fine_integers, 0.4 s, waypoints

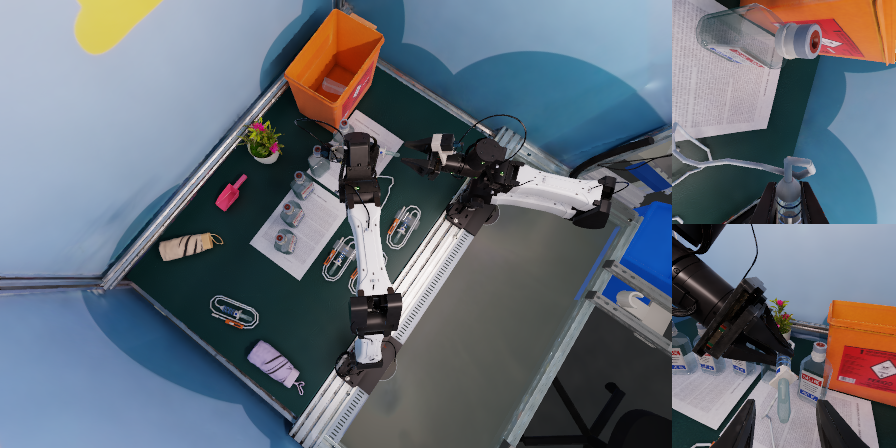R 253 -209 227, 92 38 -5, 38 -92 1, 40. L 348 -165 203, 24 -73 -64, 27 -58 77, 17. Camera 211 167 941, 11 -14 -98, -80 -60 0
25322,-20891,22685,-20572,-4261,-19711,4002,34758,-16464,20262,22251,4452,1307,1727

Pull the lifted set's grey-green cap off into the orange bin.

26722,-20281,23605,-20158,-4020,-20125,4032,34541,-16505,23765,21635,4181,1773,0
